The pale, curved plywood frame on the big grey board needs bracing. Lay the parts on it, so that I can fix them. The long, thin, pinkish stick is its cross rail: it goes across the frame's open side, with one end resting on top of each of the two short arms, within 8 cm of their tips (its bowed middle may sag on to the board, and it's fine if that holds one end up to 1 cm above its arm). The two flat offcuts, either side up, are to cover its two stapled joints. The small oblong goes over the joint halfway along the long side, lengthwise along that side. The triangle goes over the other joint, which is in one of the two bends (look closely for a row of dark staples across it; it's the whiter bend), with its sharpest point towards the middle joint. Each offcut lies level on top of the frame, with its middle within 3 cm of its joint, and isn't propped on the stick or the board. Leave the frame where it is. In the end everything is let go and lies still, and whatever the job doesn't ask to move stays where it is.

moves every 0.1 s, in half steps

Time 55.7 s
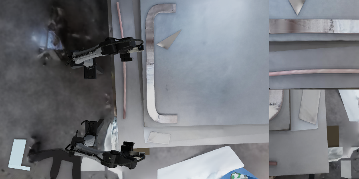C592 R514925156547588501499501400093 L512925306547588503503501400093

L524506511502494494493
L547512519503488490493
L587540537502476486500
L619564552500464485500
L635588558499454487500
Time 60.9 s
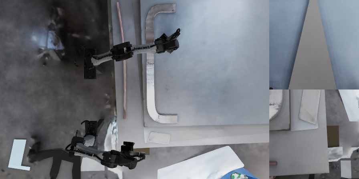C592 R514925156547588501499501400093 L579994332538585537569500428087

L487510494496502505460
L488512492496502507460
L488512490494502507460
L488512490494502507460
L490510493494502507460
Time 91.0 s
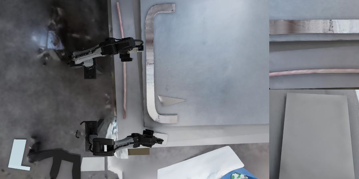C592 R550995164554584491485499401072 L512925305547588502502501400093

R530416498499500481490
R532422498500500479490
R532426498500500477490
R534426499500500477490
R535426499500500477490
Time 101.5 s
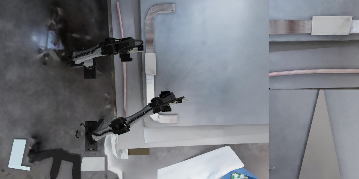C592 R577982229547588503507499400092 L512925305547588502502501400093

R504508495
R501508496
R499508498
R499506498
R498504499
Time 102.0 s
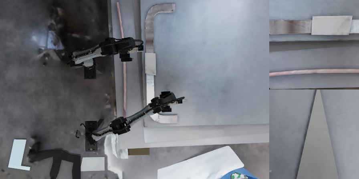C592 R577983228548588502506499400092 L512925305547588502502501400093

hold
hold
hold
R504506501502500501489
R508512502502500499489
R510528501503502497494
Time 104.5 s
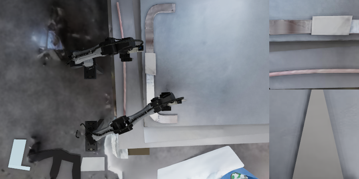C592 R579994228549587502505500400081 L512925305547588502502501400093

R493508496499500504495
R491508495499500504491
R491506495499500504491
R492506498499500504491
R492506498499500504491
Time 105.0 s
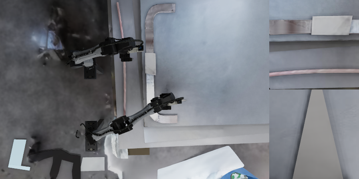C592 R579994228550587502505500400066 L512925305547588502502501400093

R492506498499500504491
R492504498499500504491
R494504498499498504491
R494506498499498504491
R494504498499498504491
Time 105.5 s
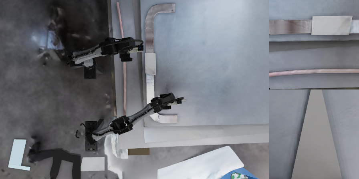C592 R579994228550587502505500400055 L512925305547588502502501400093

R494504498499498504495
R494504498499498504495
R494504498499498504495
R494504498499498504506
R494504498
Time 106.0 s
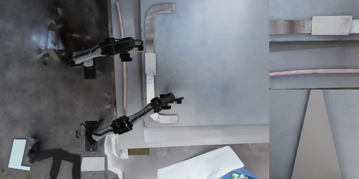C592 R579994228550587502505500400055 L512925305547588502502501400093

R494504498
R494504498
R494504498
R494504498
R494504498
R492502498
R488498497498500506500
R487486494496500507500
R485472494496498507500
R490462497
R501450502501498498500
R512446510504500493500
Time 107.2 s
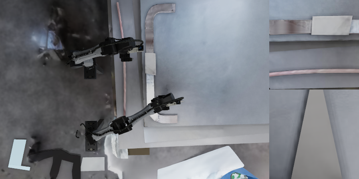C592 R574994225541591498505496400055 L512925305547588502502501400093

R525442515508500486500
R532442519509500484500
R536444520511500482500
R535446522512500480500
R537452523512500480500
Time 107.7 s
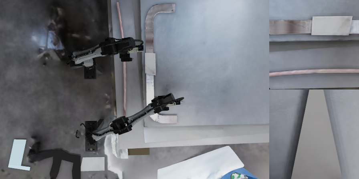C592 R573992224539592497505495400055 L512925305547588502502501400093

R537454525512500480500
R537454523512500480500
R535456522512500480500
R528466518509500484500
R521474514508500488500
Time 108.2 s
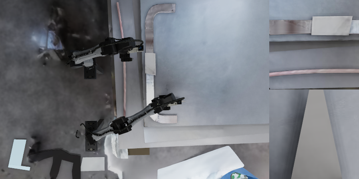C592 R576989226544590500505497400055 L512925305547588502502501400093

R514478510505500491500
R509482507504500493500
R503486505
R499490502
R496492501
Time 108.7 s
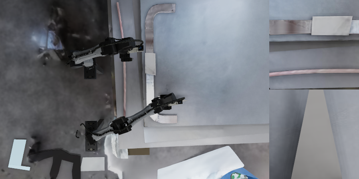C592 R578988227547588502505499400055 L512925305547588502502501400093

R496494499
R496494499
R497494497
R497494497
R496494499
R496496499
hold
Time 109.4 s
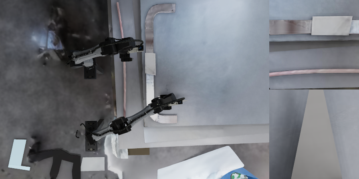C592 R578987227548588502505499400055 L512925305547588502502501400093

R497504497
R498504499
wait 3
R502494501500498500500
R503486503501494496500
R504476507502482494500
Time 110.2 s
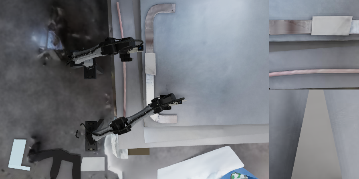C592 R578987227547588502506499400055 L512925305547588502502501400093

R504468514503468490500
R500470508503452490500
R498478499500442492500
R492488483498432493500
R488496476497424495500
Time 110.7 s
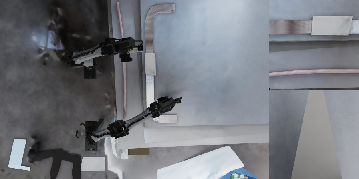C592 R575983225546587515533499406055 L512925305547588502502501400093

R475502470497414497500
R469500469497408497500
R462500466497402497500
R454500462499398498500
R445502458498398499500
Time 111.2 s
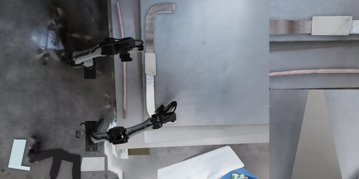C592 R571983215534588533575497434055 L512925305547588502502501400093

R438506454499398504500
R438506456499400504500
R443500459501402504500
R450506463503410505500
R450526463502416509500
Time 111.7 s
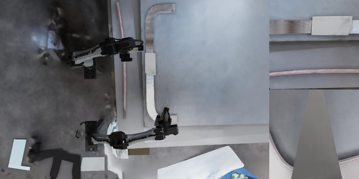C592 R566977204518588544598490481055 L512925305547588502502501400093

R449548467502426515500
R454552471501436517500
R466550480504450516500
R473546484504462514500
R477550494506476516500
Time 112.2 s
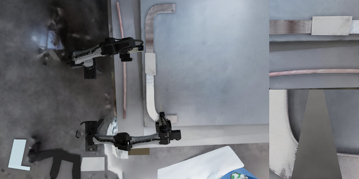C592 R564980198505589544599488512055 L512925305547588502502501400093

R480552498506486516500
R481556503505492518500
R482558505505494518500
R482560505505496520500
R480562505507496521500
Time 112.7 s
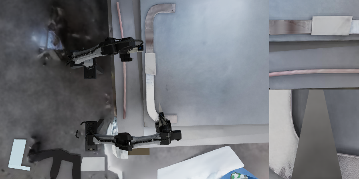C592 R563983197502590544598490516055 L512925305547588502502501400093

R479558507507498521500
R480552505505498518500
R482548505505498518500
R480548505505498518500
R480548505505498518500
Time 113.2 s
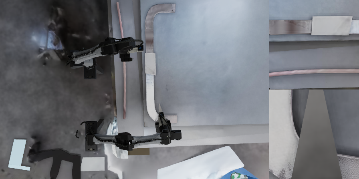C592 R563984197501590544598490516055 L512925305547588502502501400093

R480546505505498518500
R480546505505498518500
R481546507505498518500
R482540505506500516500
R484522504505500512500
R491502502503500505500
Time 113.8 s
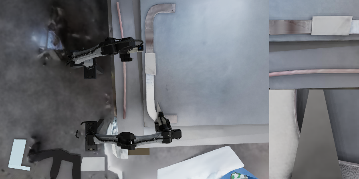C592 R561990198495589546599497517055 L512925305547588502502501400093

R494496500
R496496499
hold
hold
hold
hold
